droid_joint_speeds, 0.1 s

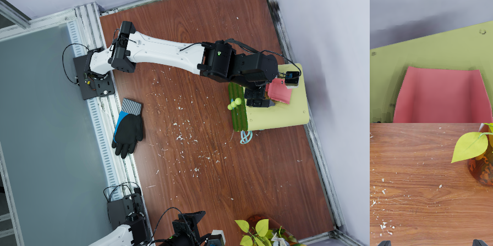R joints -1 50 58 -54 -1 -1, 254 -304 244, 70 1 -71, 0 -100 -1, 61. L joints -27 131 132 -40 -2 0, 560 35 243, 73 -32 -61, -41 -91 -2, 87. Camera 269 -38 915, 1 6 -100, 97 -25 -1

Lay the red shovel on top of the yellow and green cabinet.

[0.00, 0.00, 0.00, 0.00, 0.00, 0.00, 0.30, 0.04, -1.01, -1.12, -0.08, -0.05, -0.04, 0.00]
